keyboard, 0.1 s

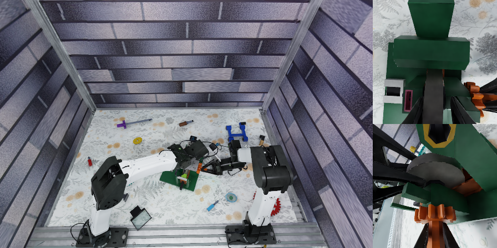R 91 832 390, -93 35 -5, 23 71 66, 19. L 15 795 412, 11 88 46, 96 3 -27, 37. Camera 903, 0 78 63, 100 0 0

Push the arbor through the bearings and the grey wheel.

R> d1 w1 z21 L> d1
